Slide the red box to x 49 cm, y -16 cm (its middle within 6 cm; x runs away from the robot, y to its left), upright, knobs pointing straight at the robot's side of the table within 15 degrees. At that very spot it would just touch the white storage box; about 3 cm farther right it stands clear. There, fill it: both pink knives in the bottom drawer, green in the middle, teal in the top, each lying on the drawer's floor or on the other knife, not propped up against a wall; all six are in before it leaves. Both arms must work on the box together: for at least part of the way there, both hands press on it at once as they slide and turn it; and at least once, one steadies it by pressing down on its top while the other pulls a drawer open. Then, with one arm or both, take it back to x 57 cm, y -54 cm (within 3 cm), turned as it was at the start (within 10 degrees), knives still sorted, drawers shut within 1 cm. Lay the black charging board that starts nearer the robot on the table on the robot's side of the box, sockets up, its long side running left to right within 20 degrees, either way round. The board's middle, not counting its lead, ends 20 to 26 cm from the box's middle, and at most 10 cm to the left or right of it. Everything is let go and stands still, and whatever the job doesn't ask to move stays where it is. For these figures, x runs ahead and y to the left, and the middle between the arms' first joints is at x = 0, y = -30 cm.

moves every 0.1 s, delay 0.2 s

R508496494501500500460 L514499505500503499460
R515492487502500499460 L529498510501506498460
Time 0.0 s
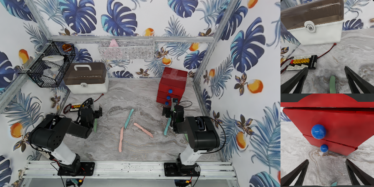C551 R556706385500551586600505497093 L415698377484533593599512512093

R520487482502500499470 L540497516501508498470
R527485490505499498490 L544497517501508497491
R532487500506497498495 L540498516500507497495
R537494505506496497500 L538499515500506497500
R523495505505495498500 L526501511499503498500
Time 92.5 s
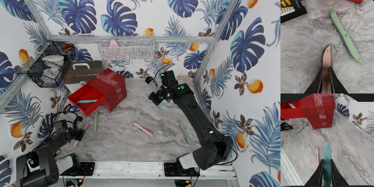C551 R512654364459579546570496571018 L402716338517582555597496476018

hold
hold
L500496498
L500492498
L500475494
L499457494
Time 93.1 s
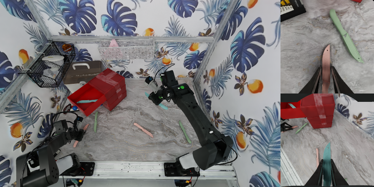C551 R512654364459579546570496571018 L402716337517582554597496476030

L502439497504502500500
L508433496504505498500
L516435493502508495500
L521435493502509493500
L523433495503511493500
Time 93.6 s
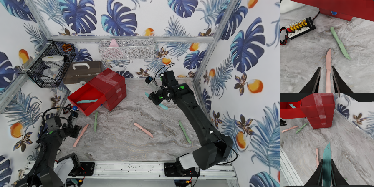C551 R512654364459579546570496571018 L401697338515579560597501475030

L523430496505511493500
L524432501505514493500
L525435506504516493500
L527444516502520494500
L527451524500523495500
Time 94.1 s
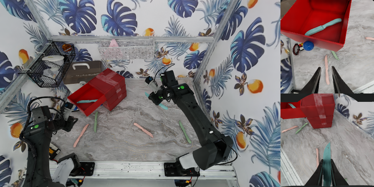C551 R512654364459579546570496571018 L406668338524573564593500464030

L528463530500524496500
L525470532500524498500
L521480524500519498500
L520483526501518499500
L520486530501518500500
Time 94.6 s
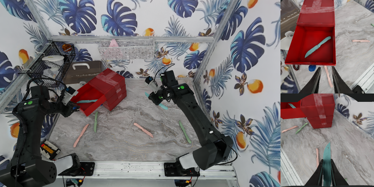C551 R512654364459579546570496571018 L412654349541574554583496444030

L519489528501516500500
L518492532500515500500
L518493532500516500500
L517492530500514500500
L517498528500514500500
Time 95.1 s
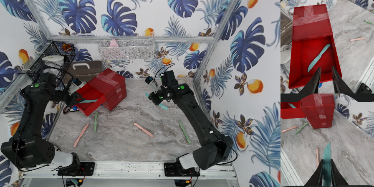C551 R512654364459579546570496571018 L417651363549576543569496428030

L519502524499515500500
L519509517500514500500
L519516509500512499500
L518522500500510498500
L518524499501510498500
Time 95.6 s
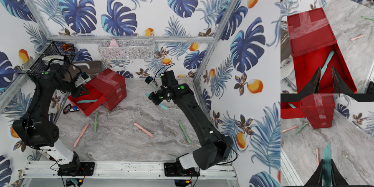C551 R512654364459579546570496571018 L421653374553578533557497418030

L514515501502507498500
L514511503504507497500
L513509504504506497500
L514512502504506497500
L513506502503505497500
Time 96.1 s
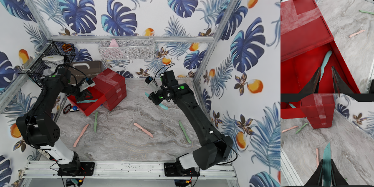C551 R512654364459579546570496571018 L424663373555579527550495414030

L513503502504505497500
L512500503504505497500
L512503501503505496500
L512503500503505496500
L512504500502504496500
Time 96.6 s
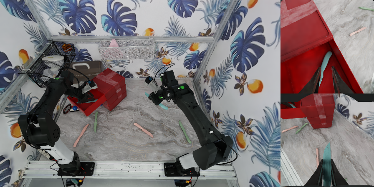C551 R512654364459579546570496571018 L425667373555579526547495412030

L513504501502504497500
L512501501503504497500
L511498501502503497500
L509497501502503497500
L509495501502502497500
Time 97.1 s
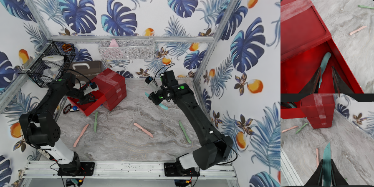C551 R512654364459579546570496571018 L427671373556579524545496411030

L509495501502502497500
L509495501502502496500
L509496500502502496500
L509496500501502496500
L509495500501502497500
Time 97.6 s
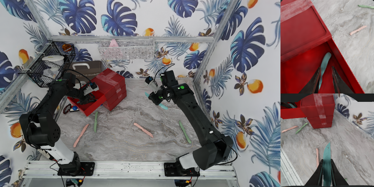C551 R512654364459579546570496571018 L427671373556579525545496411030

L508494500501502497500
L508494500502502497500
L508494500502502497500
L508494501502502497500
L508494500501502497500
L508494500501502497500
L508494500502502497500
L508494501502502497500
L508494501502502497500
L508494500501502497500
L508494500501502497500
L508494500502502497500
L508494501502502497500
L508494501502502497500
L508494500501502497500
L508494500501502497500
L508494500502502497500
L508494501502502497500
L508494501502502497500
L508494500501502497500
L508494500501502497500
L508494500502502497500
L508494501502502497500
L508494501502502497500
L508494500502502497500
L516493496501501497500
L524493491501501496500
L531492489502498496500
L533490489503495497500
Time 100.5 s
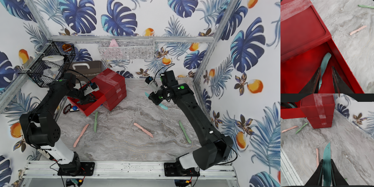C551 R512654364459579546570496571018 L428672372556579524544496410030

L533488493503492497500
L534489494502491497500
L534491495501490497500
L533492497501490497500
L533492498501489497500
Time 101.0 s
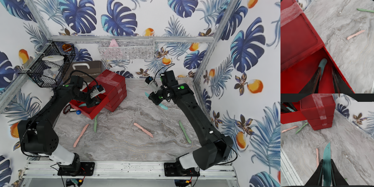C551 R512654364459579546570496571018 L439671368555578528548497413030

L532492500501490496500
L524492501501492496500
L521491502502493496500
L519491502502493497500
L520491501503494497500
